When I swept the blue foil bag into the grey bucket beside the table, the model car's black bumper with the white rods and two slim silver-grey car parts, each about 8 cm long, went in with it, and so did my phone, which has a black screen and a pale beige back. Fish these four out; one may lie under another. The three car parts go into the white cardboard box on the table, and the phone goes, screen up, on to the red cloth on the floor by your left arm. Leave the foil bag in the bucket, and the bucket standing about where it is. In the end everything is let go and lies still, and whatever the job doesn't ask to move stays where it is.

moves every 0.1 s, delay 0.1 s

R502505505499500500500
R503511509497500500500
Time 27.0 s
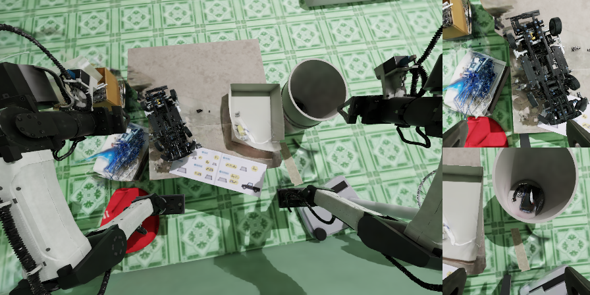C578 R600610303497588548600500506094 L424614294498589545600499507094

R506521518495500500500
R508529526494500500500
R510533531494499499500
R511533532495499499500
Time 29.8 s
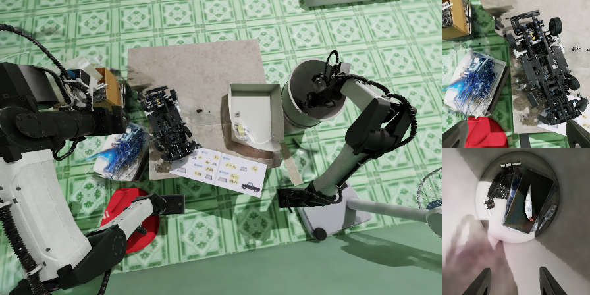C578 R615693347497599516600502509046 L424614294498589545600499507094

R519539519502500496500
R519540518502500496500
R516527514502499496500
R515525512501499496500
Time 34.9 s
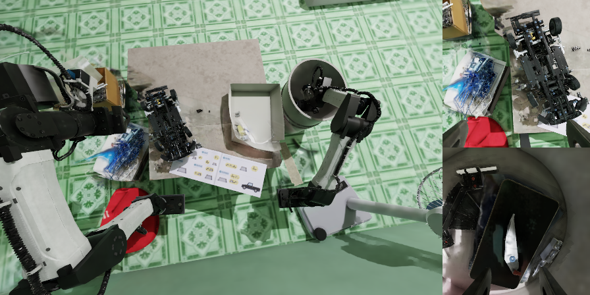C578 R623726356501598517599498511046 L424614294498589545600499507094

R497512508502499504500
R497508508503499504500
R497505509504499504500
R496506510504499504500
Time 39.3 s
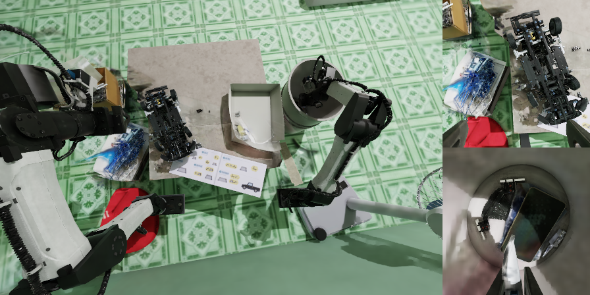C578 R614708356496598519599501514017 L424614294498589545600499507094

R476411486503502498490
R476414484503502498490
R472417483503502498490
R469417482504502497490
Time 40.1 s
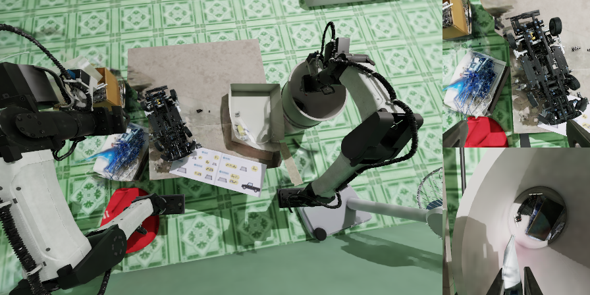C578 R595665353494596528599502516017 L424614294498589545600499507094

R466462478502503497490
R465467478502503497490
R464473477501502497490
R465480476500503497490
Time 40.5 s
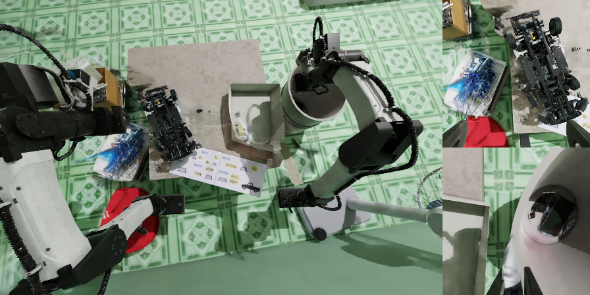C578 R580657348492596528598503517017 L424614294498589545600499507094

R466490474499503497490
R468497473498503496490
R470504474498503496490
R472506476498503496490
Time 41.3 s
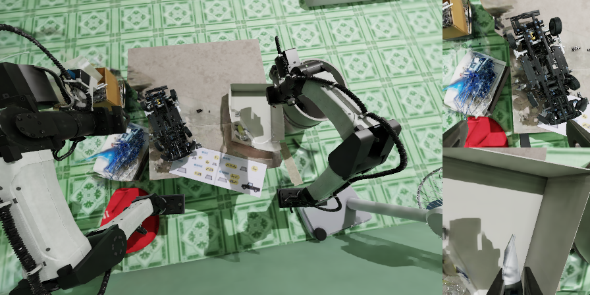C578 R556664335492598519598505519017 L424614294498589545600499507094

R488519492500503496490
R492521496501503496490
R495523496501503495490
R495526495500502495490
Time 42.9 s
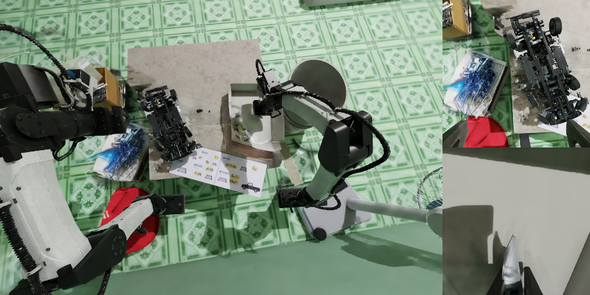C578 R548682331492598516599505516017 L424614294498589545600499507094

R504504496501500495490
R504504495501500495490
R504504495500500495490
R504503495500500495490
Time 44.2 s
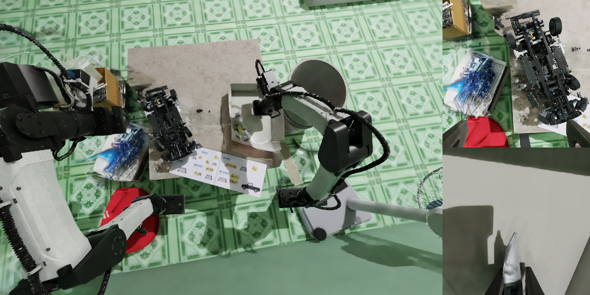C578 R548683332492598517599505516019 L424614294498589545600499507094

R504503495500501495500
R505503495500501495500
R505503495500501496500
R505490496500501496500
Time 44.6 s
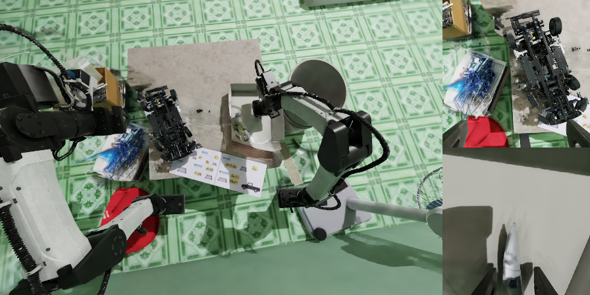C578 R548683332493598517599504516035 L424614294498589545600499507094

R505478496500500496500
R512456500502502497500
R518434505504503498500
R529426510506505498500
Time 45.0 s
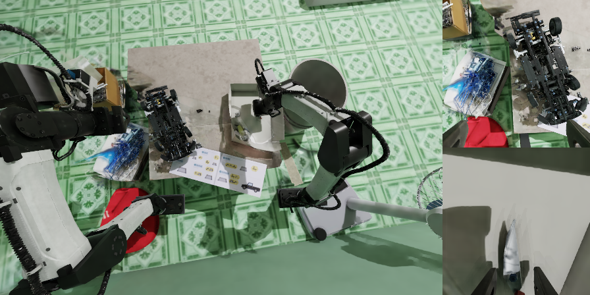C578 R548680332493598516599504516035 L424614294498589545600499507094

R539424511508506499500
R547436509507507498500
R547449506505506498500
R545459505504505498509
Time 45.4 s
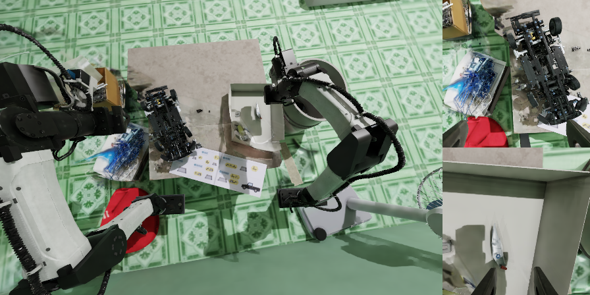C578 R557662338493597523599506508035 L424614294498589545600499507094

R544463506505504498509
R545465507505504499512
R545466508506504499508
R545469509506504500512
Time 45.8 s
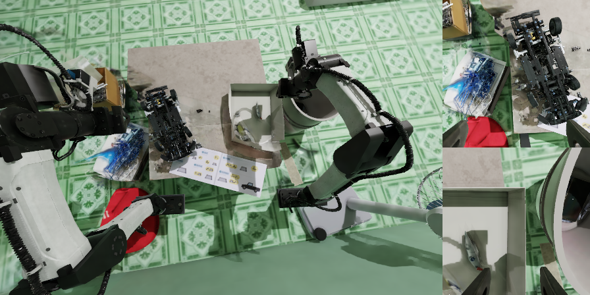C578 R571658342496597525600504501049 L424614294498589545600499507094

R544475508505504500509
R542481508505504500513
R540487509504504501508
R538496510503503501512
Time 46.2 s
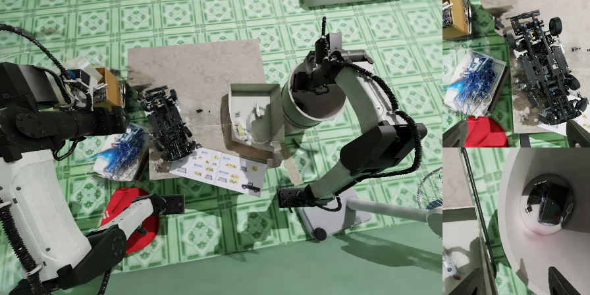C578 R586655346498596528600504493065 L424614294498589545600499507094

R537502513502503501509
R534513515501502501513
R532519517501502501508
R528523516501502501512
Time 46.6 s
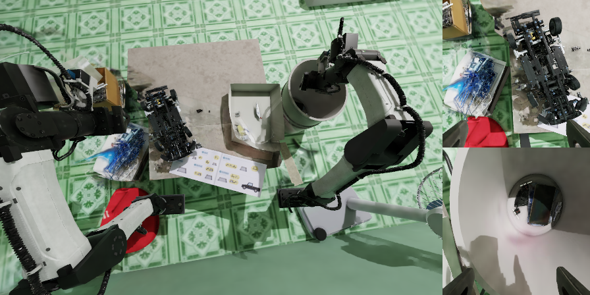C578 R598659348500597526599504486080 L424614294498589545600499507094

R526524517502502501508
R522526517502501500508
R519530516501501500500
R514534514
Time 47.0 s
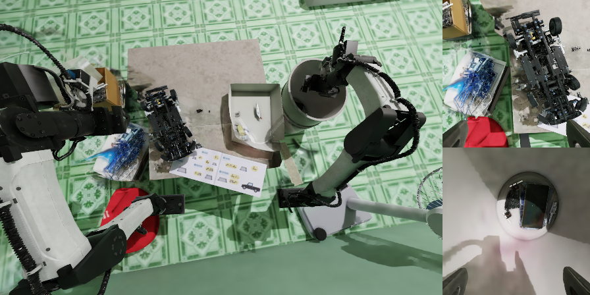C578 R606670352500597523598504482092 L424614294498589545600499507094

R511537512500500499500
R508538510500500499500
R507542507498501499500
R509545504498502499500
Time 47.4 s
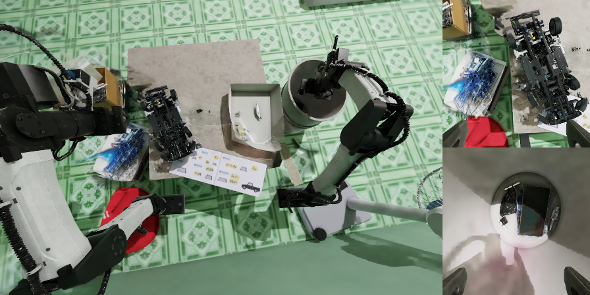C578 R609680355500598522598504481093 L424614294498589545600499507094

R511545502498503498500
R516543501498504498500
R521541502499505498500
R526540501499506498500
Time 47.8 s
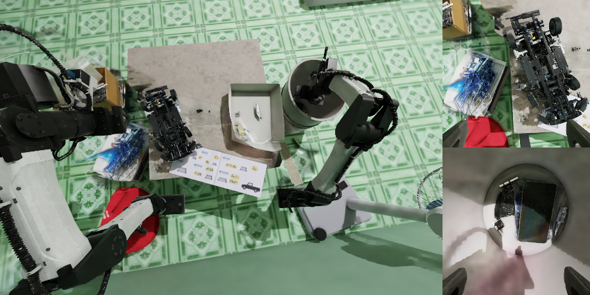C578 R610697355500598518598504479093 L424614294498589545600499507094

R529539501500506498500
R522525501501504498500
R519521502501504498500
R516519503502503498500
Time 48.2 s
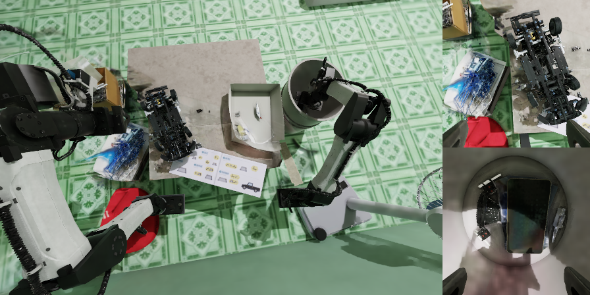C578 R616709355501599516597504474093 L424614294498589545600499507094

R515522501501503498500
R513518500
R511515500
R509512501
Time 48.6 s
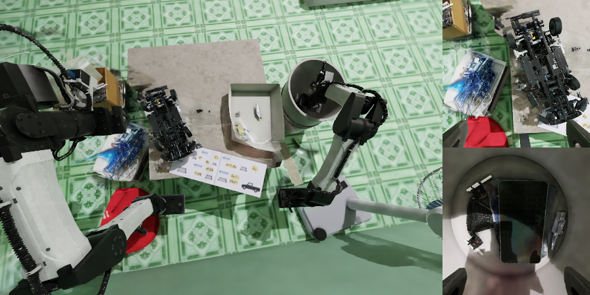C578 R619715355501599516596504473093 L424614294498589545600499507094

R508512501
R507512500
R508511499
R508510499
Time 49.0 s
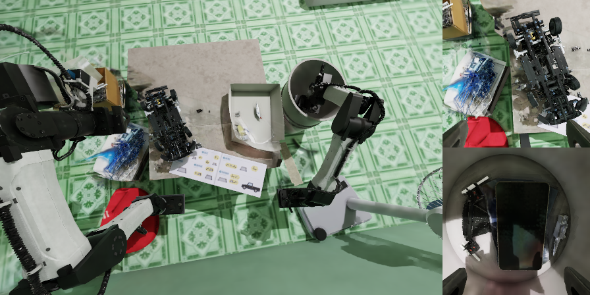C578 R619719356501599517596504472093 L424614294498589545600499507094

R508510499
R508510499
R507508499
R507504499
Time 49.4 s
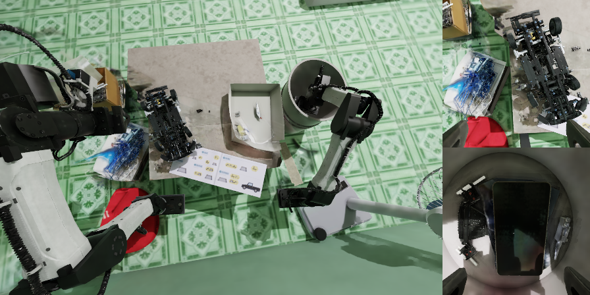C578 R619722356501598517596504472093 L424614294498589545600499507094

R507501500
R507500500
R507500500
R507500500
R507500499
R507500499
R506500499
R507500499
R506500499
R506500499
R507500499
R507508500
R508515500
R509525501
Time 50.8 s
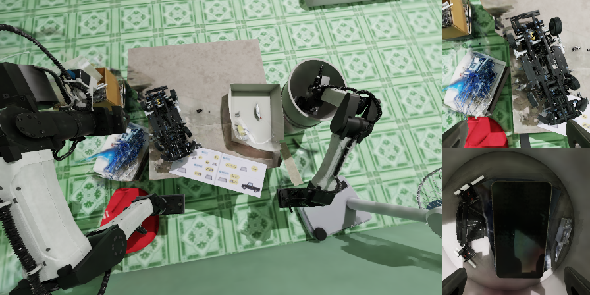C578 R619723356501598517596504472093 L424614294498589545600499507094

R509527502
R510522505
R509511507
R509506509503500498500
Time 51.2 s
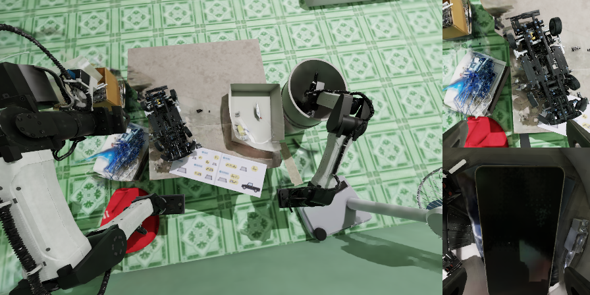C578 R619732354501599515596504472093 L424614294498589545600499507094

R509505509503500498500
R509507507502500498500
R508509504
R507509503
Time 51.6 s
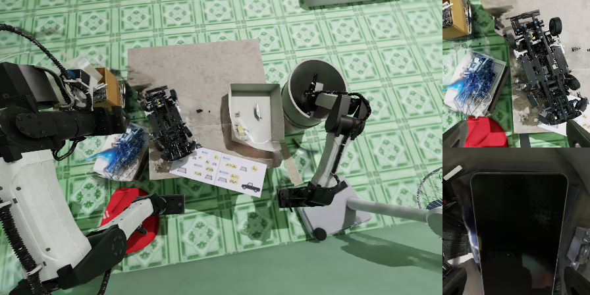C578 R620736355501599516596504472093 L424614294498589545600499507094

R507507504
R507507504
R507505505
R507502504
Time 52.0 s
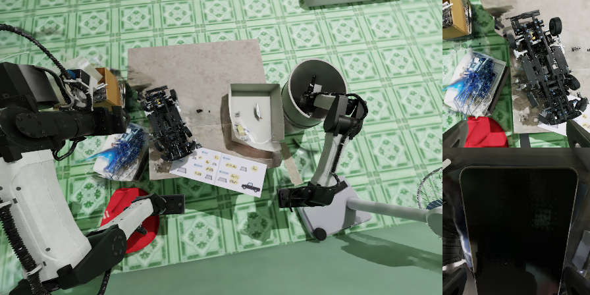C578 R620739355501599516596504471093 L424614294498589545600499507094

R507500504
R507498505
R507498504
R507498504
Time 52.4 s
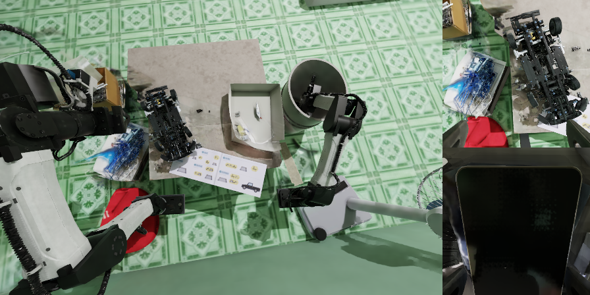C578 R620740355501599516596504471093 L424614294498589545600499507094

R507498503501500498460
R507498503501500498460
R507498503501500498460
R506498503501500499460
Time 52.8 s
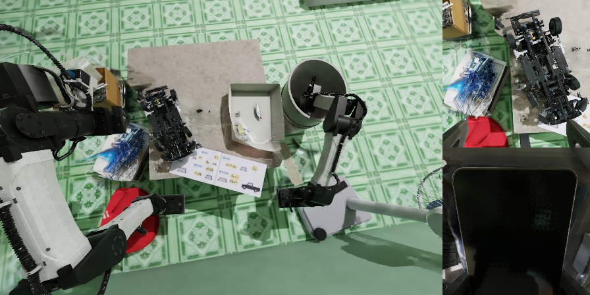C578 R620739355502599516596503471075 L424614294498589545600499507094

R506498503501500499460
R506498503
R506498503
R506498503
R506498503
R506498503
R506498503
R505498503
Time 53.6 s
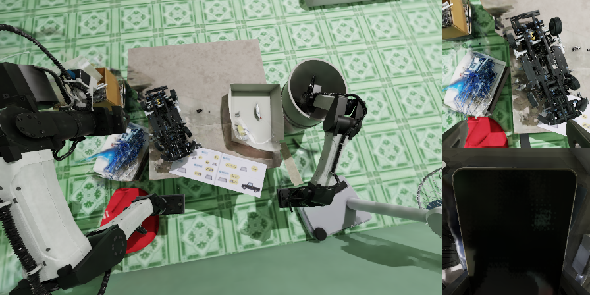C578 R621739355502599516596503471076 L424614294498589545600499507094

R503499501
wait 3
R500487500
R499475500
R493452499499498499490
R486430499499496498490
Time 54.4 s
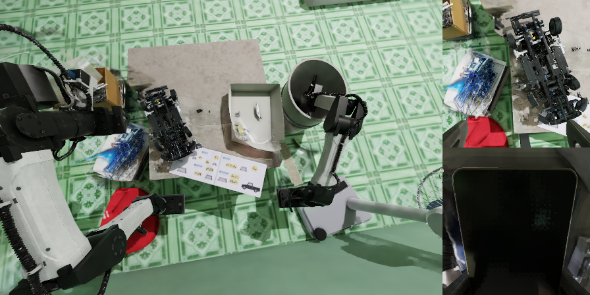C578 R622739356502599517596503471076 L424614294498589545600499507094

R478409500499494498490
R483421506502495497490
R475422504501493497490
R472426496499492497490
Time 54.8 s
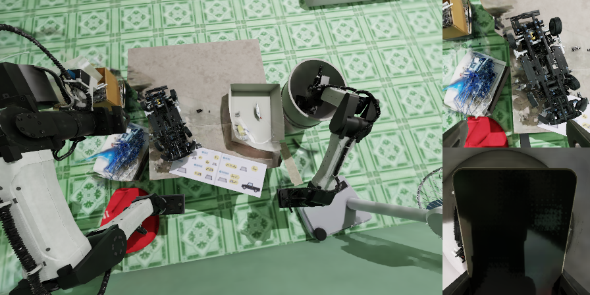C578 R619721357502598518596503474076 L424614294498589545600499507094

R470422488496491497490
R476411491499492497490
R484427494500494497490
R489423498502495496490
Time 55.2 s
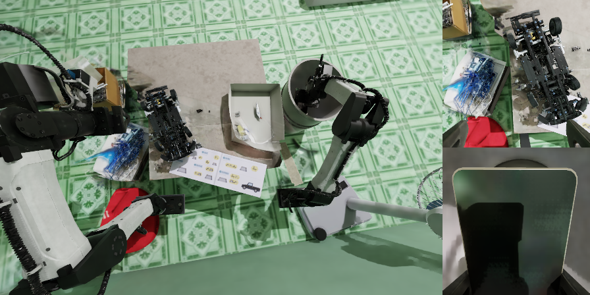C578 R612703356501599516598502481076 L424614294498589545600499507094

R491418500504495496490
R489406500506494497490
R489419500506495497490
R483415500508495497490
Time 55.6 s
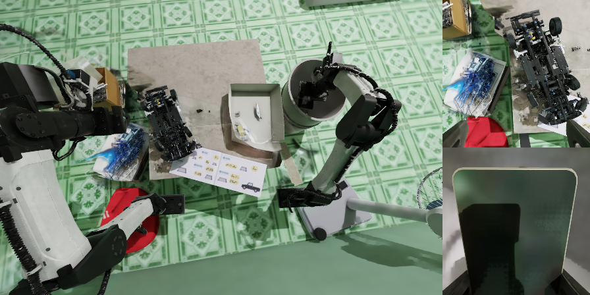C578 R611687357502598518599501484076 L424614294498589545600499507094

R475416495507494498490
R477434492504495498490
R470432491505495499490
R464431489506495499490
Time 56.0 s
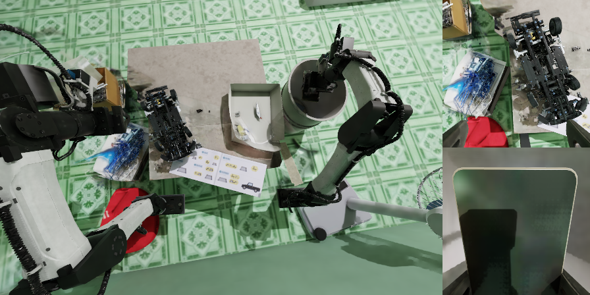C578 R607671358502598522599501488076 L424614294498589545600499507094

R458433488506495499490
R454434487506495500490
R454441486506496500490
R456448484505498500490
